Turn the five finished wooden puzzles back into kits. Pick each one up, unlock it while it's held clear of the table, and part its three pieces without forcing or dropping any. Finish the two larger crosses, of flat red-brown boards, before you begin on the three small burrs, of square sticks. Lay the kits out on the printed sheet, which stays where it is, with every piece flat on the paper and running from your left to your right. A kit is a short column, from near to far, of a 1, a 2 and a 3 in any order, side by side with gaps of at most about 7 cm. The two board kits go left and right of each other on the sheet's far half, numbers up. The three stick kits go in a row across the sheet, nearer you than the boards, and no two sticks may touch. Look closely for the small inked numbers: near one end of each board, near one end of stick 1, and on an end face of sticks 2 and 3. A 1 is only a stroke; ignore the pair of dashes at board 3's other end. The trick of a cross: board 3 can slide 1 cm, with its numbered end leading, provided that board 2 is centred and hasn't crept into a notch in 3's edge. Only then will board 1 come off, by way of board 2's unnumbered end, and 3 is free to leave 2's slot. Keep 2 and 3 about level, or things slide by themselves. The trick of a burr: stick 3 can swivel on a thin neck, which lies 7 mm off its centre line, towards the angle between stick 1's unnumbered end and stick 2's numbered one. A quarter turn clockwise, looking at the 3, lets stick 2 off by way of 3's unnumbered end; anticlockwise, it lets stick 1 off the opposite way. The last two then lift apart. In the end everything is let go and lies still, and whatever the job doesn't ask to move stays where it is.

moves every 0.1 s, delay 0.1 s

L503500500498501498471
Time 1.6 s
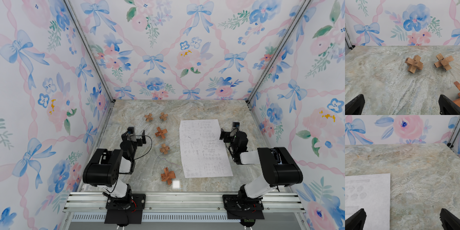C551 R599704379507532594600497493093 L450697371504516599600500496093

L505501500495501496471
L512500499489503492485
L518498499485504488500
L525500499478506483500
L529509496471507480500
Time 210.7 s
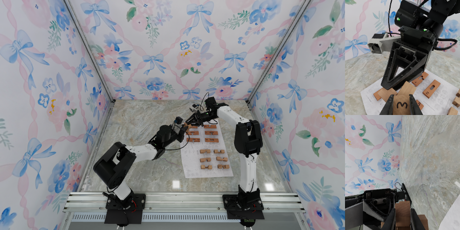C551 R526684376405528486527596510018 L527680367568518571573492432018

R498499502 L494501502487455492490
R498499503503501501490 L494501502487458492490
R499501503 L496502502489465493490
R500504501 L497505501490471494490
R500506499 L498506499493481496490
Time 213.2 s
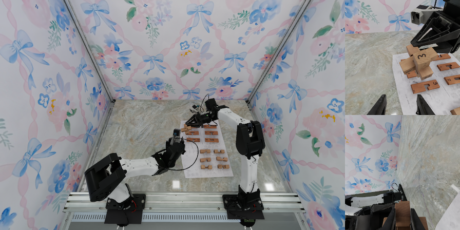C551 R526686374405530487528595517018 L515690354531535588595498468038

R517513470531487488490 L527504494529563525500
R519516469530485487490 L532495487535566521500
R519517471527484488490 L529495478538567519500
R515515478521487490490 L524493471536559513500
R511512483516489492490 L522491467533551508500
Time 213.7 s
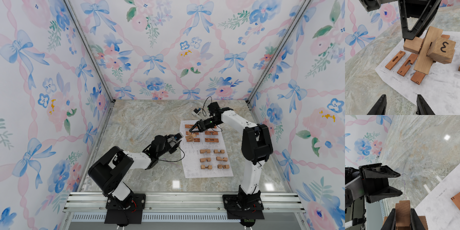C551 R532690364412545486532580550018 L516698357571532563552537423038

R507508489510493494490 L522490471525537503500
R504505493506496495490 L519488480518525500500
R503503495503498496490 L513486488513515498500
R502501496501498497490 L509486492510510497500
R501501496 L505488493507507497500
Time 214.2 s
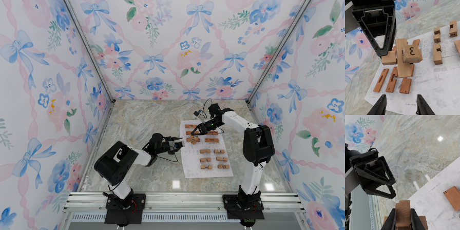C551 R534692361415550485532573561018 L521699352587526542522554419038

R501500497 L504491494505506498500
L503492494505505498500
L503492494504505498500
R500498501 L502493495504504498500
R499498501 L501495497502503499500
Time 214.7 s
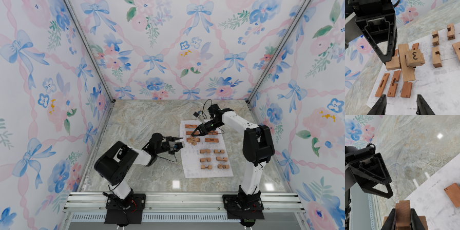C551 R534693360416552483533572561018 L522697351589524540520557420038

R499497502 L500497498
R499497502 L500499498
R499498502
hold
hold
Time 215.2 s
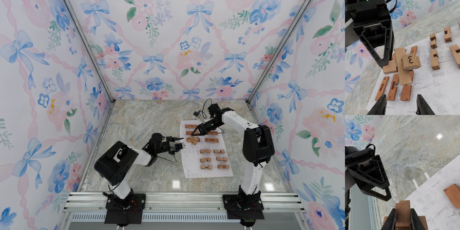C551 R534692360416552484533572561018 L523697350590523537518558421038

hold
L502500502496499500516
L505501503493498500516
L513503506488498500508
L518505510485497500500
L521509510487497500500
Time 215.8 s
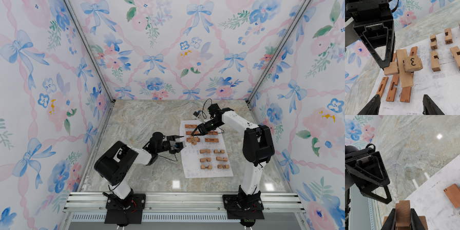C551 R534692360416552484533572561018 L525695351590523537519555419053

L520517510488497502500
L514522508490497503500
L511518507492497502500
L506512505494497502500
L504510504495497501500
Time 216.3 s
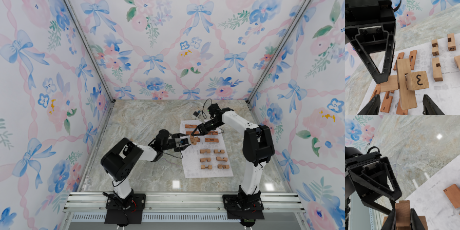C551 R534692360416552484533572561018 L531697353590526535519549415053

L502508503496498501500
L502509503496498501500
L502508503497498501500
L502508503497498501500
L502507502497498501500
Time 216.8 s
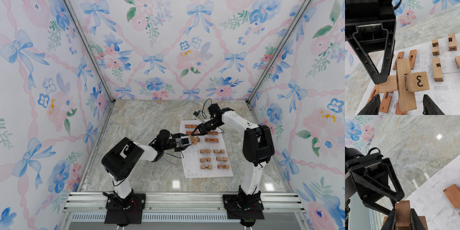C551 R534692360416552484533572561018 L532698353590527536520548414053

L501505501
L501502501
hold
L500501500500500501463
L500501499500500501463
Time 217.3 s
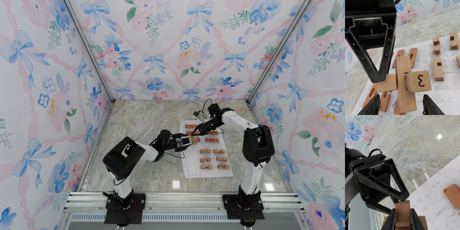C551 R534692360416552484533572561018 L532699354589528536521546414045

L500501499500501500480
hold
hold
hold
L499499501501500500489
hold
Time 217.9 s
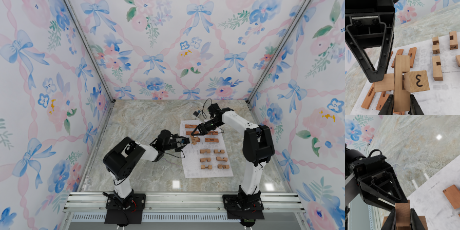C551 R534692361416552484533572562018 L532699354589528536521546413020

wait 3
L500497500
L499494500
L499493500
L498491498
L498488497
L498487496
L497486495
L497484495
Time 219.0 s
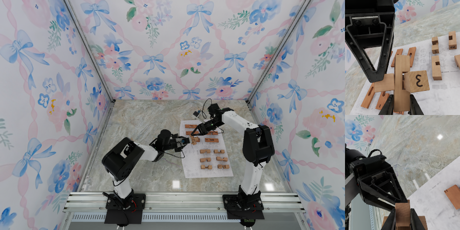C551 R534692360416551483532572561018 L532699353589529536520545413019

R502501500 L497484495
R502502501 L496483494
R503503502 L496481494503500498490
R503503502 L496481494503500498490
R502504502 L496480493503500498490
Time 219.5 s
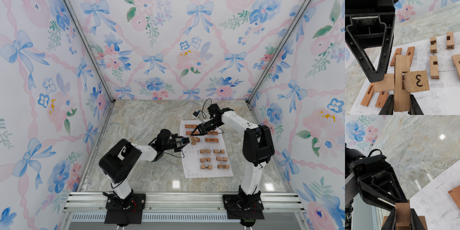C551 R533691359415550482531574560018 L531698352588532535520543412019

R502505502502501498490 L495479493504500497490
R503505503502501498490 L495479493504500497490
R503506503 L495478493504500497490
R503504502 L496477493505500497490
R501502501 L496479494504500497490
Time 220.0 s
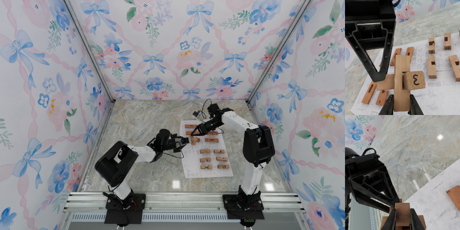C551 R533692360416552484532571562017 L530696351588532535519543412019

L496480494504500497490
R497496499 L495484493503500498490
R497495499 L495487494503499498490
R497496499 L495489495502499498490
R497496499 L496495495
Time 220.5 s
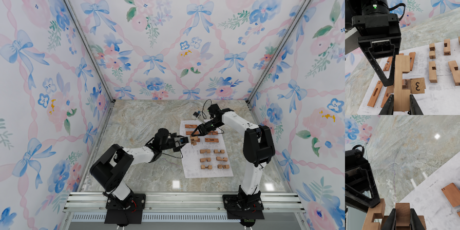C551 R534693360417554485534570562017 L529690350589529536520545413019

R497496499 L496498496
R497496499 L496498496
R498497499 L496498496
R499498500 L497498497
L498498498
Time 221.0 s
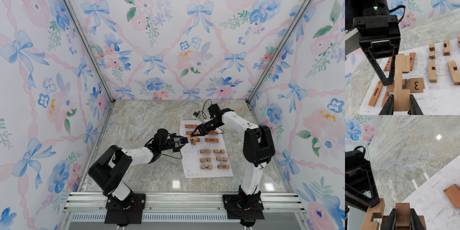C551 R534692360416552484533571562018 L529690349589528536521546413019

hold
hold
hold
hold
L499497497
L498494494
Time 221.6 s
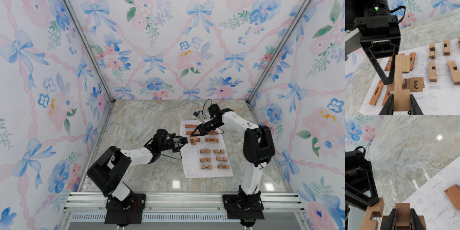C551 R534692360416552484532572562018 L528689349589528537521546414019

L490495484497501502490
L484500474494502504490
R500498503500503499490 L480520465485505510490
R500497505500505499490 L482540459477507514490
R501493512500511498490 L497560465465510521490
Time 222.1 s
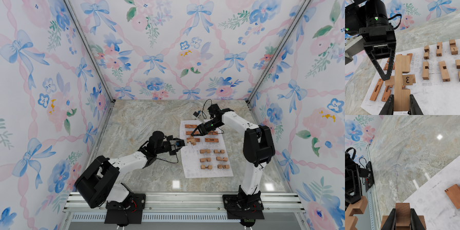C551 R534692360416552484533572560018 L523686342589530535519544412019

R502490517501517498490 L509572470456512525490
R503484524502525497490 L520571479454511525490
R503480532503531496490 L522563484456510523490
R503477540503535497490 L513554483465507519490
R504476544503537497490 L504547482472505515490
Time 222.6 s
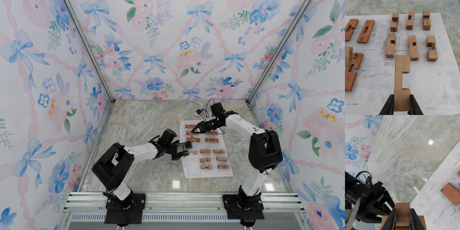C551 R534688364416554502548574548017 L529708336577563505503504400019

R504479542502535498490 L498538482480503510507
R503480538503533499490 L498531486485503507500
R504484531503527500490 L500520491489503504500
R504486525504522500490 L502513494492502502500
R504489520505515500490 L502509494493502501500
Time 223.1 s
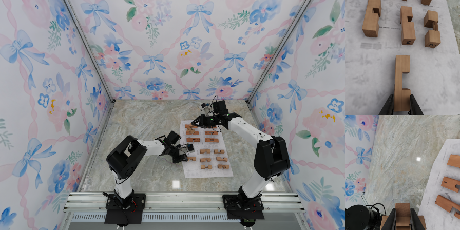C551 R535682375423556529563573526017 L528720333569572492502487401019

R504491515506510499490 L501509493493502501500
R503492511506506499490 L500509493494502502509
R503493509507504499490 L500509494494502502500
R502492508507504499490 L500509494494502502500
R502492508507503499490 L500509494494502502500
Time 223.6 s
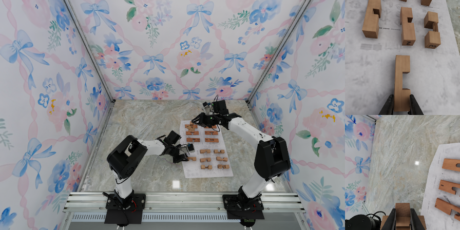C551 R536682378425557535565573520017 L529720333570571491502486401019

R501492506506503500490 L499509493494502502500
R500494505505501500490 L497509493495501503514
R500497503 L495509494496501503500
L496506495497500502496
L496505498499500502489
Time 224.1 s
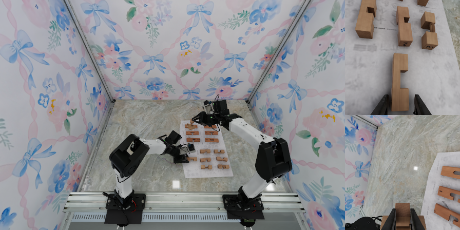C551 R536679379427555540566572522017 L529721332570571487500482402030

L496505498499500502494
L496504498
L496504498
L497504498
L497504498499500502520
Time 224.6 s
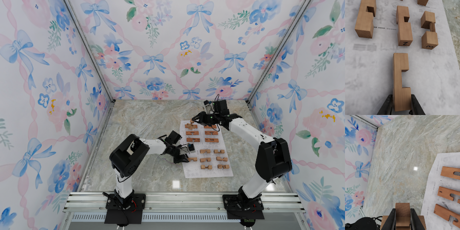C551 R536679380427555540566572522018 L529721331570571486500481402022

L497504499499500502520
L497504501501499502511
L497506506503498503500
L497506506503497503500
L497506506503497503500
L497499506505497502510
L497493507506497501510
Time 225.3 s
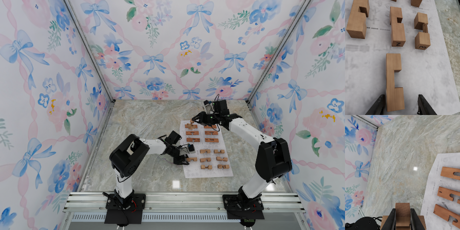C551 R536679380427555540566572523018 L529720329570569482497477403043

L497479508509497499506
L497465509512497496500
L497454508513497494500
L500445509514498490500
L499446513507496490500
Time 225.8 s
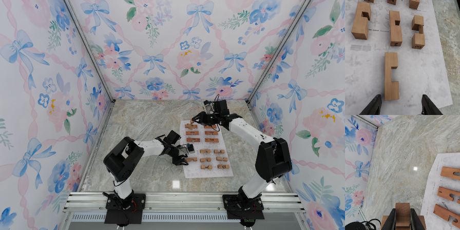C551 R536679380427555540566572523018 L528715329570570487499483402050

L497451515499493492500
L495450525482484494490
L497441533468477494490
L498436539456471494494
L495443537445468496500
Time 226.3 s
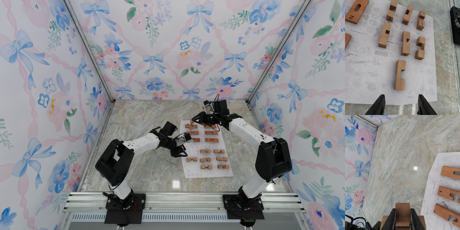C551 R536679379426555540566572523018 L525700337573567489515468407041

L492454531437467499500
L491458528433467499500
L491459527433467499500
L491459528432467499500
L491462529432468499500
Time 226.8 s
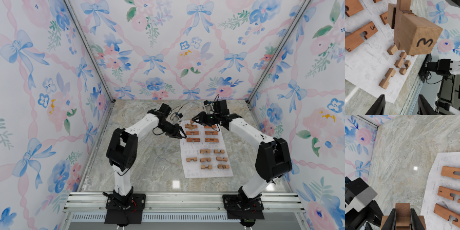C551 R536679379426555540566572523018 L523686354579557476548419467041

L491464530432469498500
L492468530432470498500
L492470531432471498500
L498474525441476497500
L503478520451480496500
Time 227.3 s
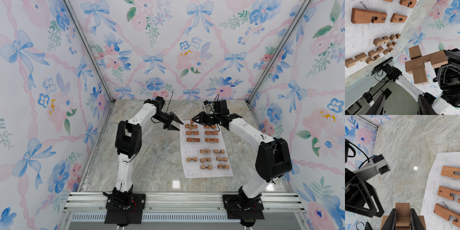C551 R536679379426555540566572523018 L519680369588538471548430553041

L509480510467487495500
L512482507481492495500
L509485505491496495500
L506485504497498495500
L505484502500499494500
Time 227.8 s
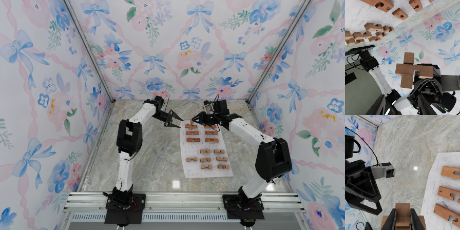C551 R536679379426555540566572523018 L520680373592529473538456582041

L504485501501500495500
L504485500502500495500
L504484500503500495500
L503485500503500495500
L501486499503500496500
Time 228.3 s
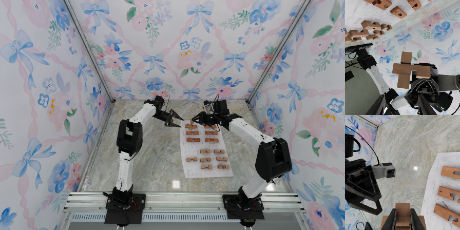C551 R536680379426555540566572523018 L521679374593527473536457583041

L500487499503500498500
L499489499503500499500
L499493499
L500497500
hold
